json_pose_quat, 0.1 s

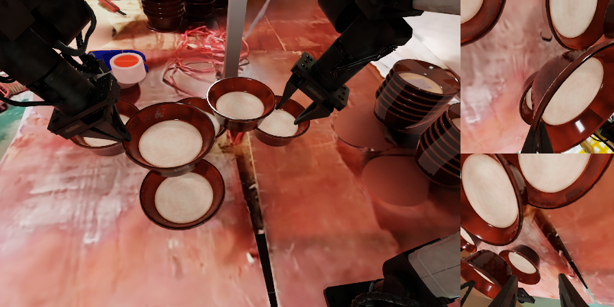R 308 -191 173, 14 38 -91, -53 -75 -39, 42. L 282 109 157, 3 -43 -90, 9 -90 43, 2. Camera -16 -14 465, 62 -13 -78, -13 -99 7
{"right": {"position": [0.308, -0.191, 0.173], "rotation": [0.208, -0.935, 0.286, -0.010], "gripper": 0.042}, "left": {"position": [0.282, 0.109, 0.157], "rotation": [0.222, 0.974, 0.048, 0.004], "gripper": 0.002}}

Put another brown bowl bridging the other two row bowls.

{"right": {"position": [0.261, -0.144, 0.159], "rotation": [0.214, -0.942, 0.253, -0.042], "gripper": 0.043}, "left": {"position": [0.344, 0.142, 0.160], "rotation": [0.223, 0.965, 0.138, 0.016], "gripper": 0.000}}
